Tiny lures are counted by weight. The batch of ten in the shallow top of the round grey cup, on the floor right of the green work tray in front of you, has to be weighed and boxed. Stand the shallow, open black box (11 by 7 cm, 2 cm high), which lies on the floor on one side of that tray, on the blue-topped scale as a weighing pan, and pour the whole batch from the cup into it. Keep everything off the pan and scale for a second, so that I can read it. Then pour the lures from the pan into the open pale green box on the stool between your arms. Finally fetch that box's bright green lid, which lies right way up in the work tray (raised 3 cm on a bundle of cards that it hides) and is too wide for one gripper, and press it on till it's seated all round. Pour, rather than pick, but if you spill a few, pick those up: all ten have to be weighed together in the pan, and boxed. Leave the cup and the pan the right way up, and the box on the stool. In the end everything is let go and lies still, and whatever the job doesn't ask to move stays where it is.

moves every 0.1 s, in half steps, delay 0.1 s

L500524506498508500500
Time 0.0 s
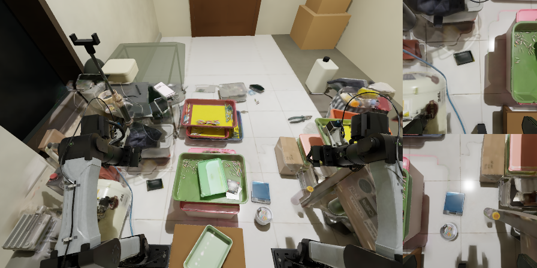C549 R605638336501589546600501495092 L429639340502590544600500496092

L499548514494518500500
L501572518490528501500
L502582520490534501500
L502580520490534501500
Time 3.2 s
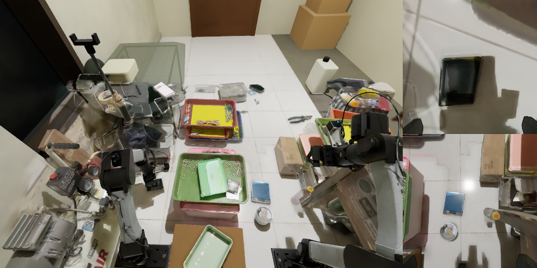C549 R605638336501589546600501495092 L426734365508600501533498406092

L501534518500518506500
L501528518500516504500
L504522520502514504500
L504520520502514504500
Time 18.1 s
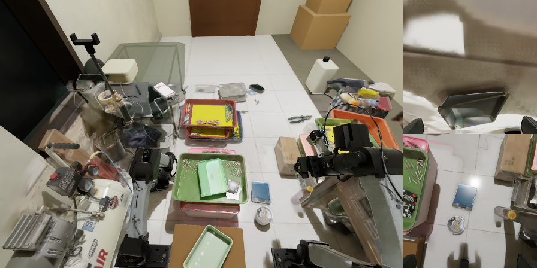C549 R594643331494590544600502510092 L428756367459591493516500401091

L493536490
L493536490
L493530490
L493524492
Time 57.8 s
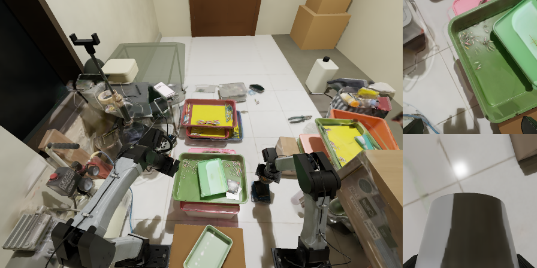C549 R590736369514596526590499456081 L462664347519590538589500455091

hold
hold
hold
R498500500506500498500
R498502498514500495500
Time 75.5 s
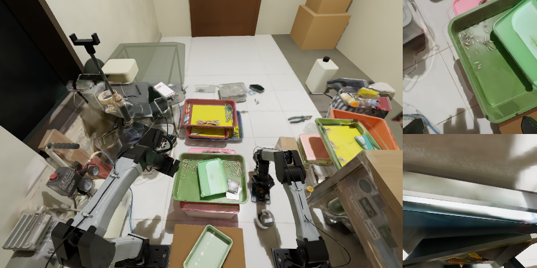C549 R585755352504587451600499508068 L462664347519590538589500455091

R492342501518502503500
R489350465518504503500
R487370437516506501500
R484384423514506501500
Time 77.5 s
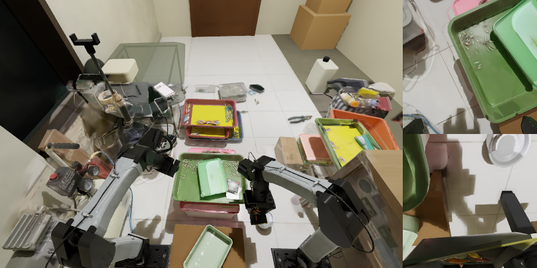C549 R553696306504593465600495497068 L462664347519590538589500455091

R429466491511508509500
R427476494509504507500
R419484494509498507500
R403490491509492507500
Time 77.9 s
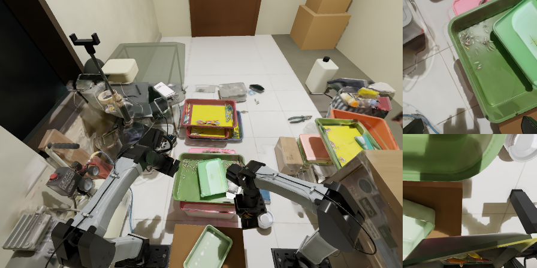C549 R543694302504595468600496501068 L462664347519590538589500455091

R427492494507496508500
R427496496507494508500
R421498494507490508500
R405504493509484507500
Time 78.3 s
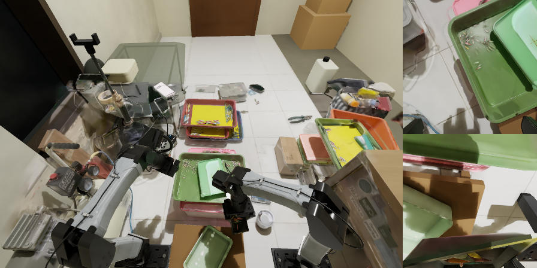C549 R532695299507595470599496510068 L462664347519590538589500455091

R427500496508488505500
R430500497513490507500
R421500494517488509500
R409506493521486510500
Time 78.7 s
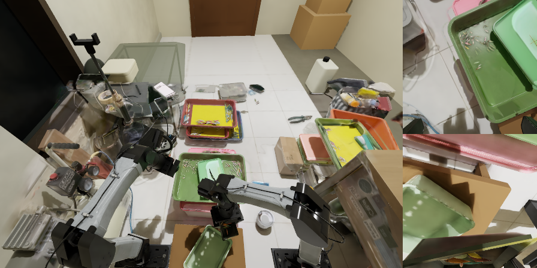C549 R521698295509596473598497521068 L462664347519590538589500455091

R431502495517492507500
R442500498523496508500
R442498500527498510500
R440498501529498512500
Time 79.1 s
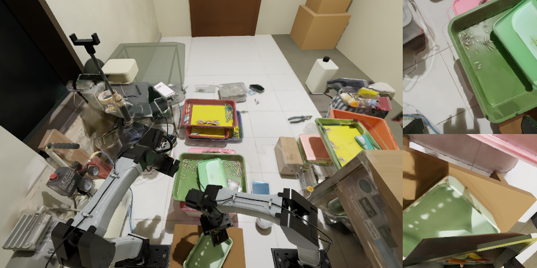C549 R511701291508598481595498530068 L462664347519590538589500455091

R448498498525500508500
R460494507521504506500
R465490511521506508500
R465488511521508510500
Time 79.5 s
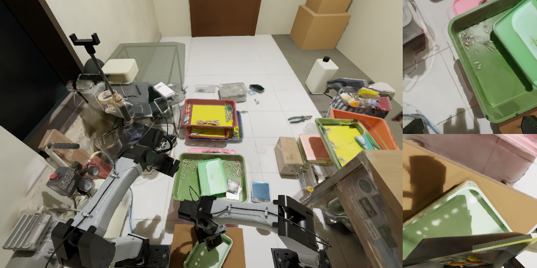C549 R505704288506599491594497534068 L462664347519590538589500455091

R466488507521506510500
R470490504521508510500
R474490504521508510500
R480492504519508509500
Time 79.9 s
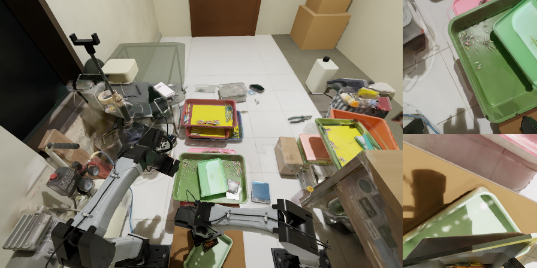C549 R501704287502600499594499534068 L462664347519590538589500455091

R486494505518508505500
R491490509514508505500
R493490511510508505500
R495490512508506503500
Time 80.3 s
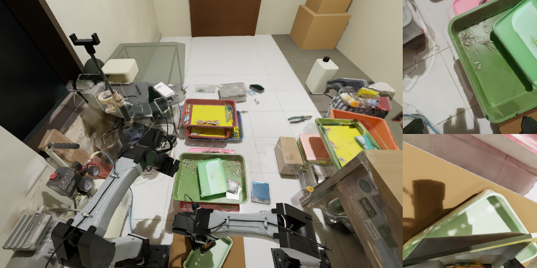C549 R499705286500600505594498534068 L462664347519590538589500455091

R497488510506506504500
R497488510506506504500
R495488510504506504500
R495488508504504504500
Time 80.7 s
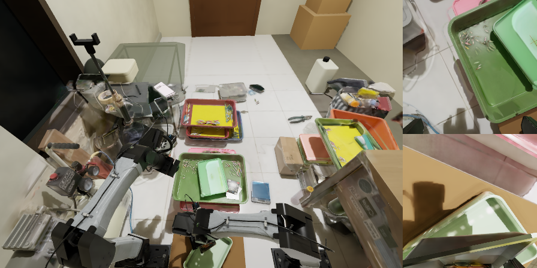C549 R499705287500600506594498533068 L462664347519590538589500455091

R494488506504504504500
R494490504
R494490502
R494490500
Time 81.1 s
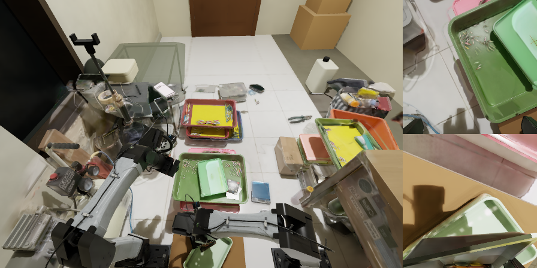C549 R499705288501600508595497531068 L462664347519590538589500455091

R494490500
R494490500
R494490500
R494490500
R496492500
R496494500
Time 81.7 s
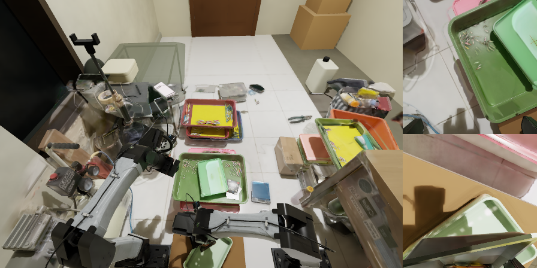C549 R499704288500600508595497530068 L462664347519590538589500455091

R496496500
hold
hold
hold
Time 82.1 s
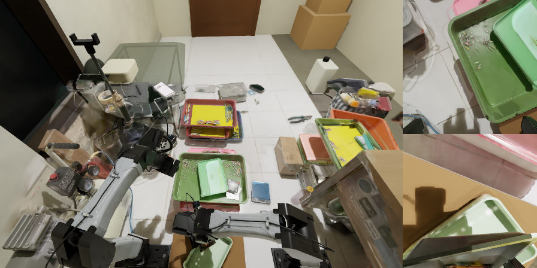C549 R499703288499600508595498530068 L462664347519590538589500455091

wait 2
R500500498506498504500
R502500498514498505500
R510502495527500506500
R524508494534502503500
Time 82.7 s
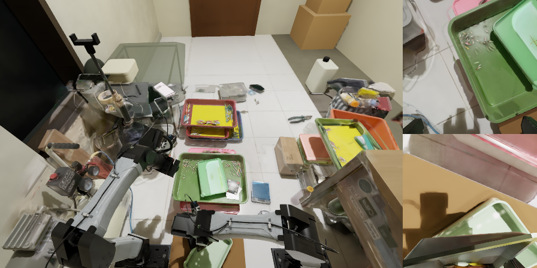C549 R496702288493599513595502532068 L462664347519590538589500455091

R530516496538504503500
R530518502542506503500
R533516506544508503500
R533516508544508503500
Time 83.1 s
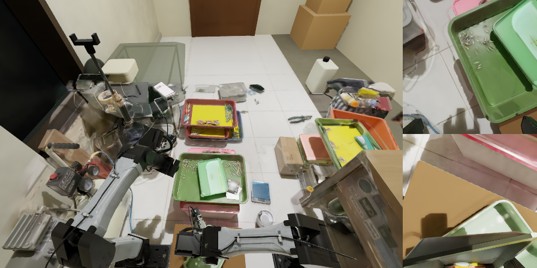C549 R496702284485594530594503534068 L462664347519590538589500455091

R533514508546510504500
R531514508547510506500
R531514508549508506500
R531512510549508508500
